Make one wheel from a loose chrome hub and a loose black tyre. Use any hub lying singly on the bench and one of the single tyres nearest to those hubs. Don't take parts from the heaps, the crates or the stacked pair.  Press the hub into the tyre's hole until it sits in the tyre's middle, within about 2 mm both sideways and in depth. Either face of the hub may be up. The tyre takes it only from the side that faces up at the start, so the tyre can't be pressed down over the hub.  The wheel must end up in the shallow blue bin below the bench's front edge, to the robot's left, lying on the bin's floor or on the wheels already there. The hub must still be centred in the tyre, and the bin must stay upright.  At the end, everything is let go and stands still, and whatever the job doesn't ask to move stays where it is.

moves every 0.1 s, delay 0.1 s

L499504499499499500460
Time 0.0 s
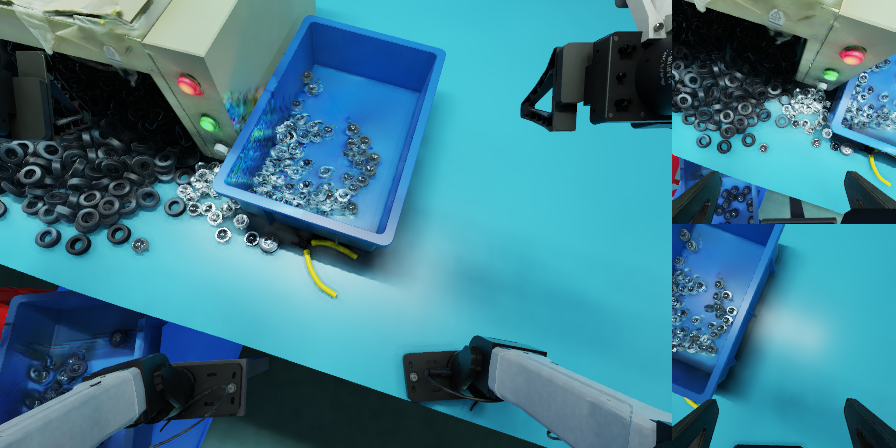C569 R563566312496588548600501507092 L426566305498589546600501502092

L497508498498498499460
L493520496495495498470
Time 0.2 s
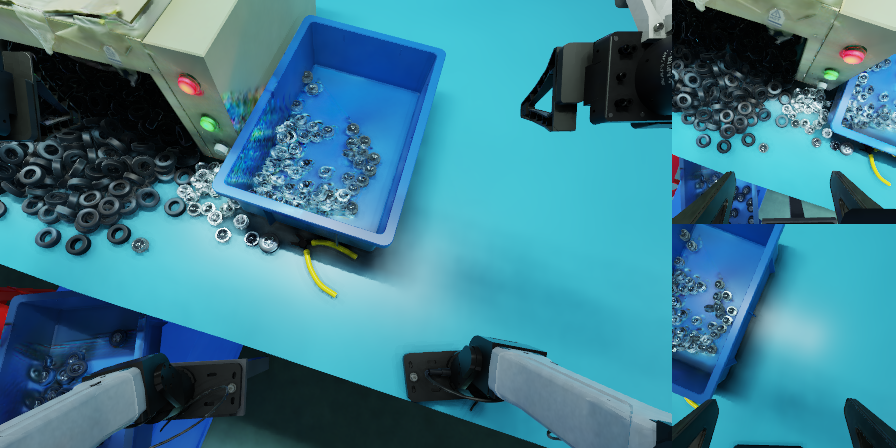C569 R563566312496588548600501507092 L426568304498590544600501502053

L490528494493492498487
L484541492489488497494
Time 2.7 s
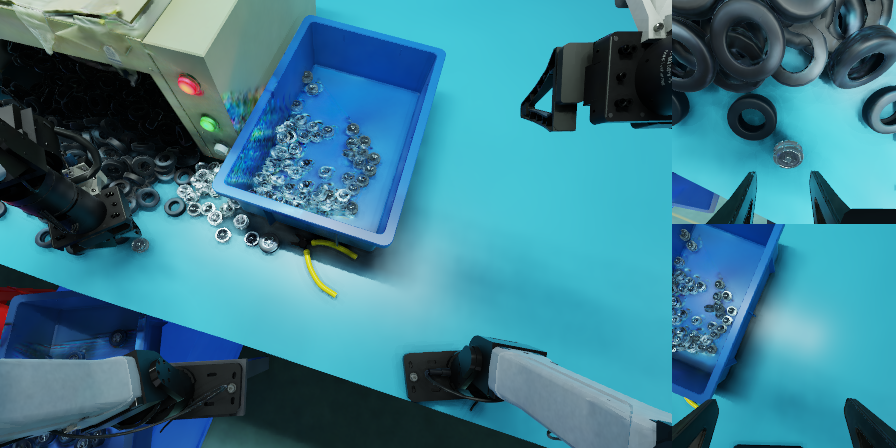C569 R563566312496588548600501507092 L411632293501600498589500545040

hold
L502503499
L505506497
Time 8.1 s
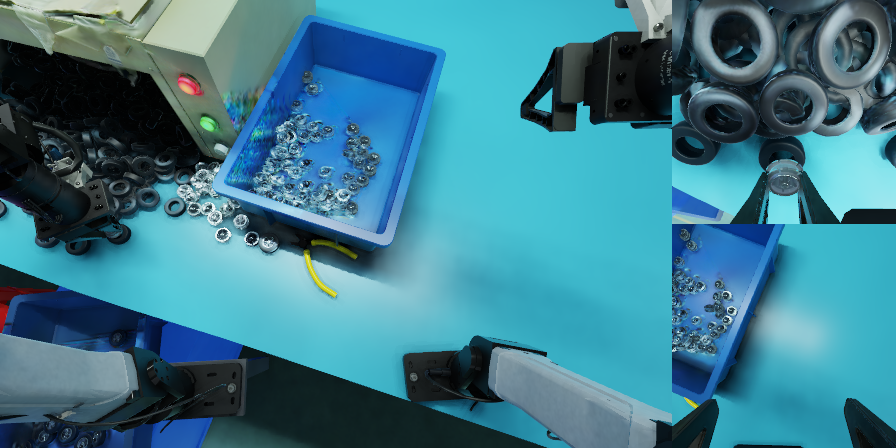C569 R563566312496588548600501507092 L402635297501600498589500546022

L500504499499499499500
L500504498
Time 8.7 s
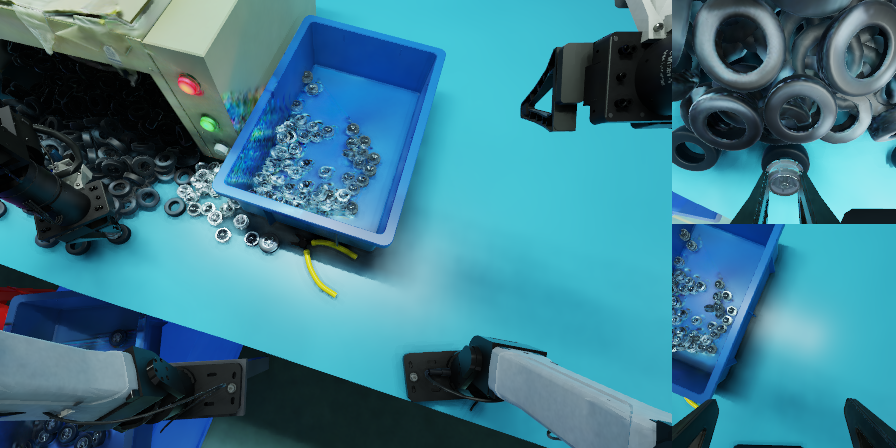C569 R563566312496588548600501507092 L401636297501600498589500547022

L502506497
L503506497498500498500
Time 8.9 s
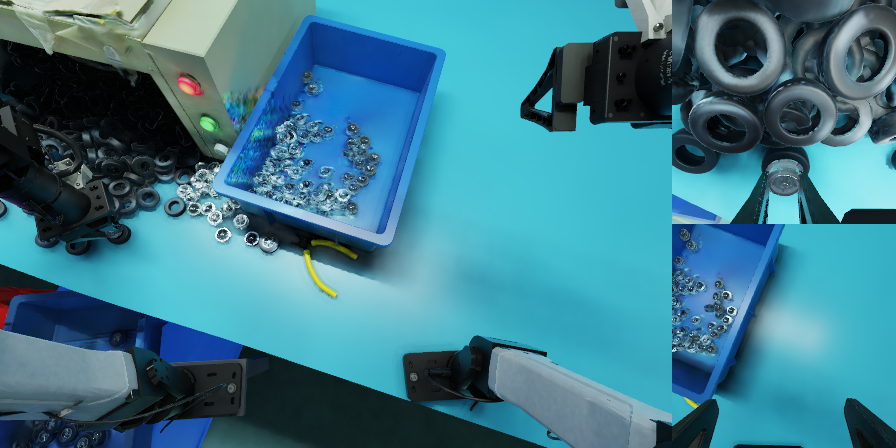C569 R563566312496588548600501507092 L401636297501600498589500547022

L503504497
L503503497
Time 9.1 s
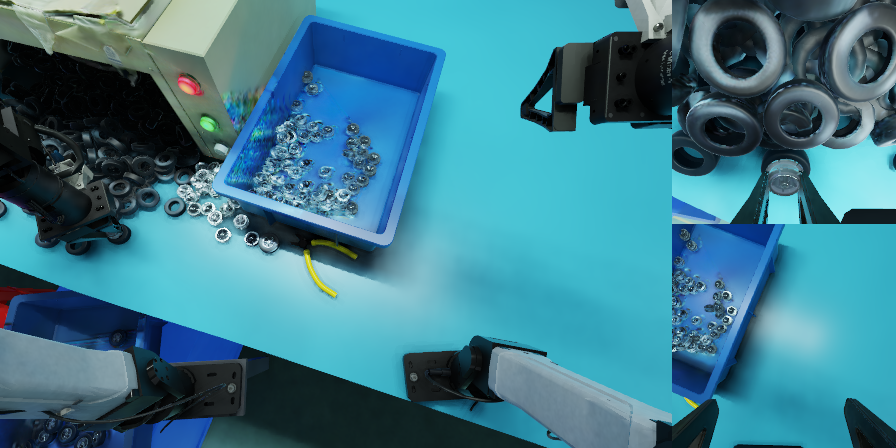C569 R563566312496588548600501507092 L401637297501600498589500546022

L502503497
L503504497
L502503497
L502503497
L502503497
L502503497
L501500497
L500498496
L499490496
L499482495501501501500
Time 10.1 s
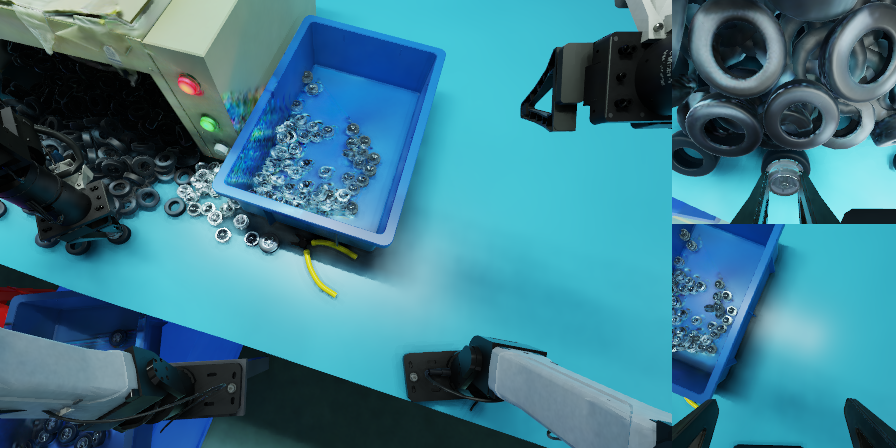C569 R563566312496588548600501507092 L401637296503600497588499547022

L501488497
L502493501504501503500
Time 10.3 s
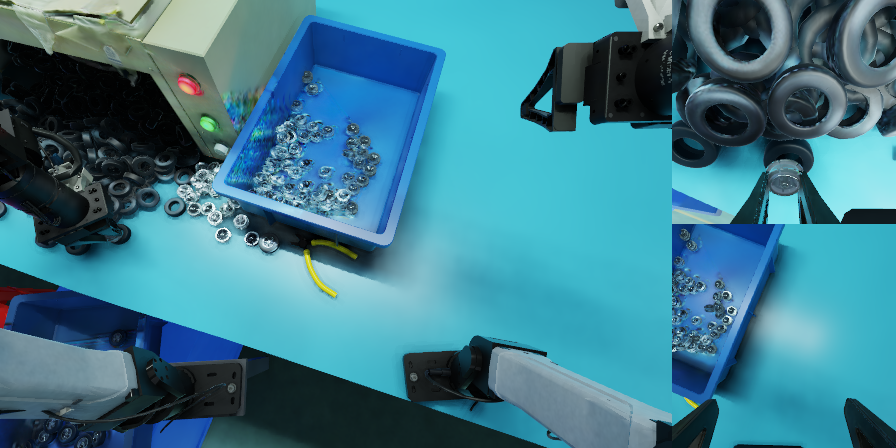C569 R563566312496588548600501507092 L402636295504600495589499546022

L503495502504501503500
L504496501504501503500
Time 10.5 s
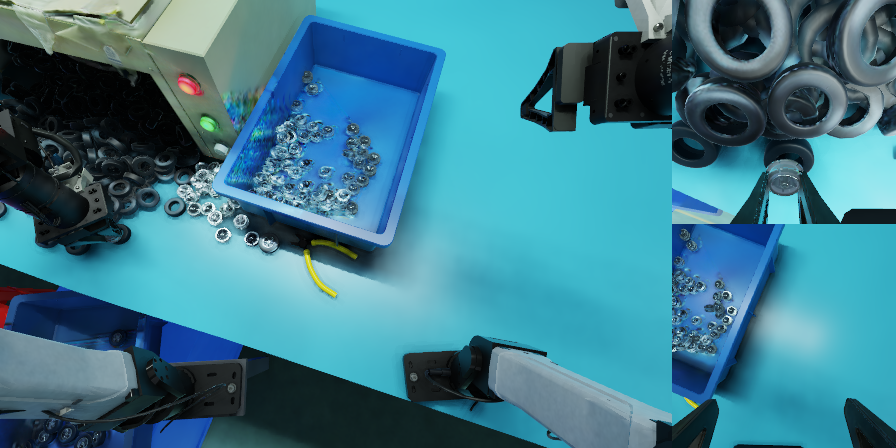C569 R563566312496588548600501507092 L401637295504600495589499546022

L504495500503500502500
L503495500503500502500
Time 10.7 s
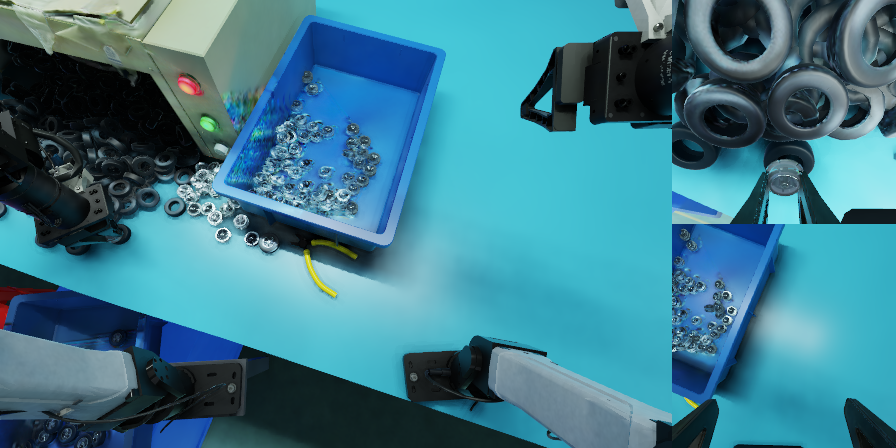C569 R563566312496588548600501507092 L401637295503600496589499546022

L503495500503500502500
L503495500502500502500
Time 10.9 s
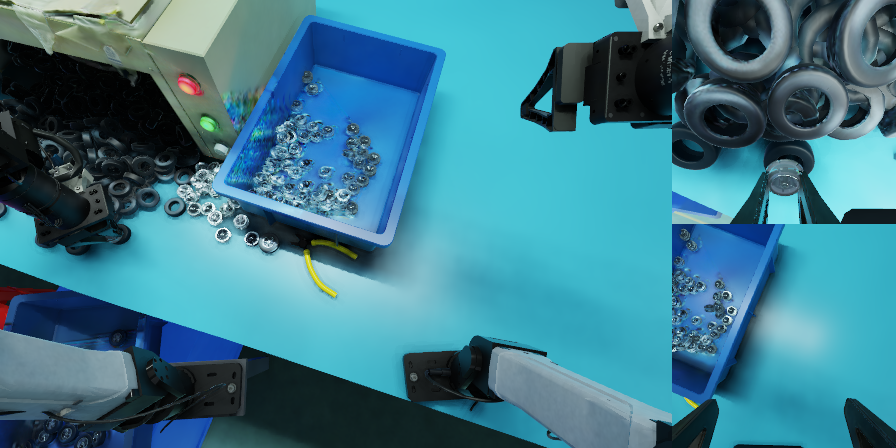C569 R563566312496588548600501507092 L401637295503600496589499546022

L503494500
L503494500502500502500
L503495499
L502495500
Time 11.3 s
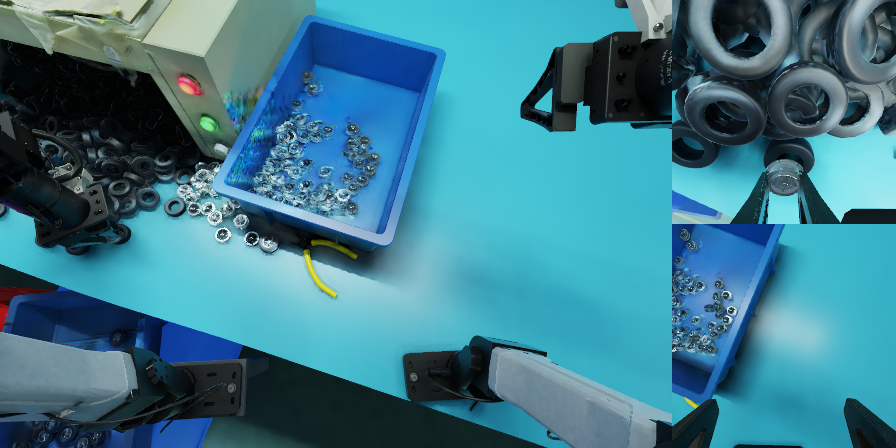C569 R563566312496588548600501507092 L402636295503600497589499546022

L501496501
L500498501
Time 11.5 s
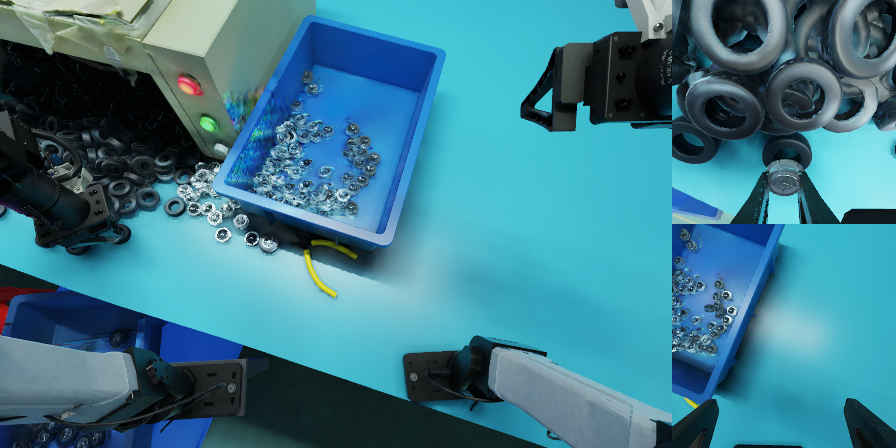C569 R563566312496588548600501507092 L402636295502600498589499546022

hold
hold
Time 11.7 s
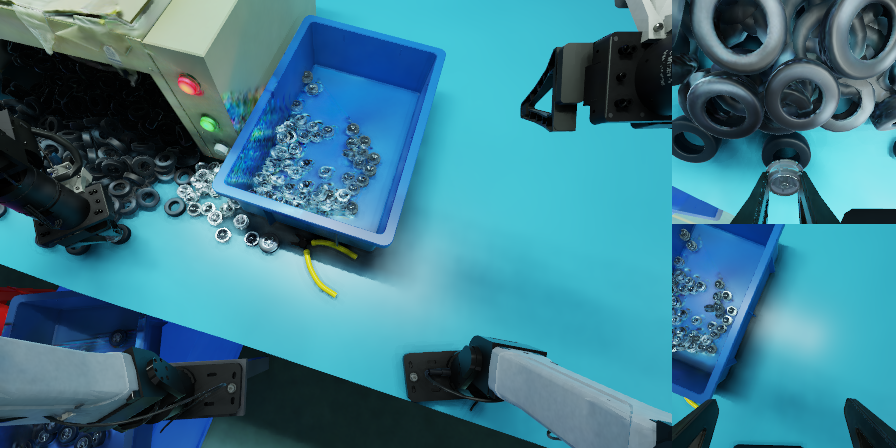C569 R563566312496588548600501507092 L402635295502600498589500546022

L499500502501500500500
L499501503
L499501504501501501500
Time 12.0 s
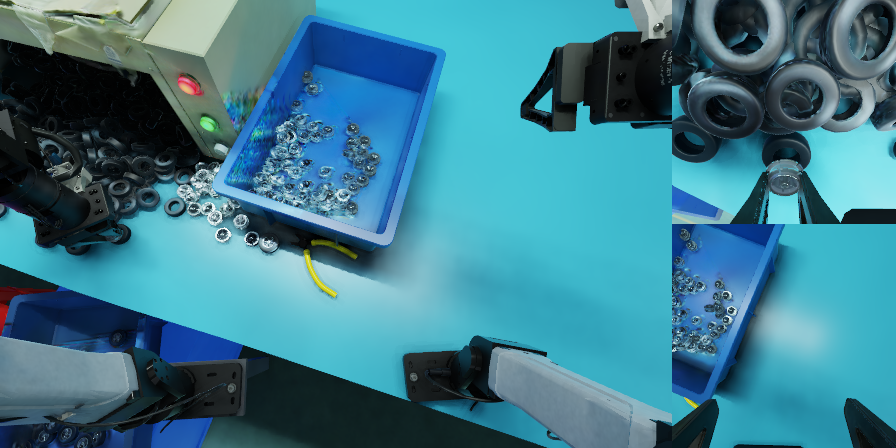C569 R563566312496588548600501507092 L402635295501600498589500546022

L500502504
L500503502
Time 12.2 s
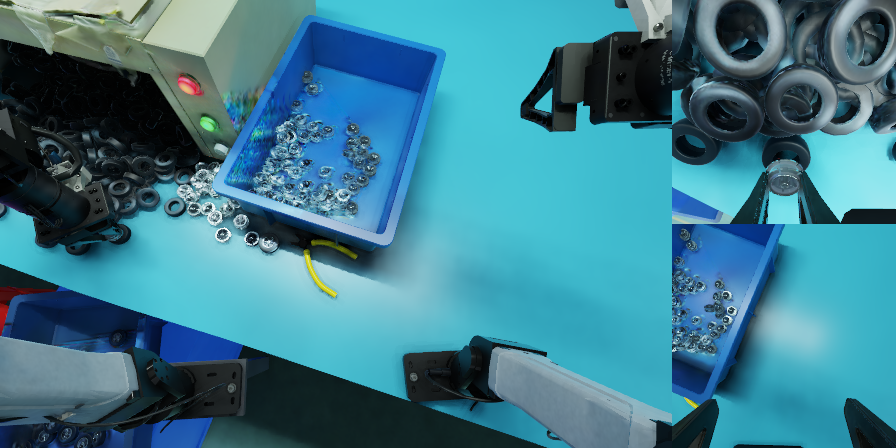C569 R563566312496588548600501507092 L402635296501600499589500546022

L499503501
L500504500
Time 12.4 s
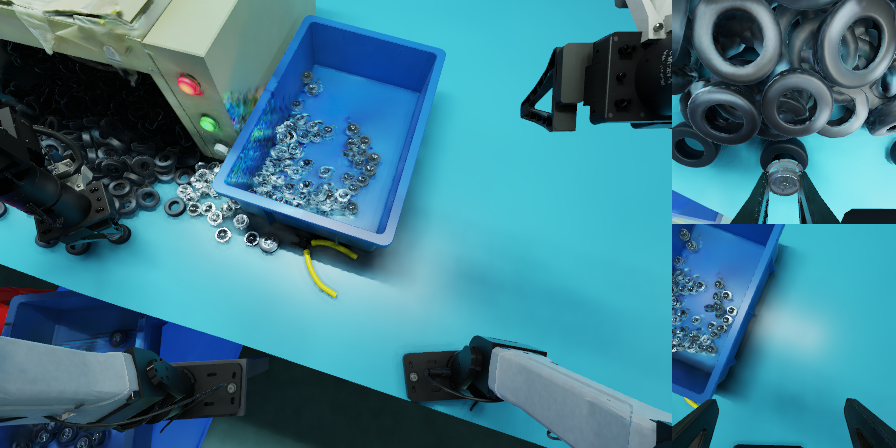C569 R563566312496588548600501507092 L402635296500600499589500546022

L500505499
L500506499
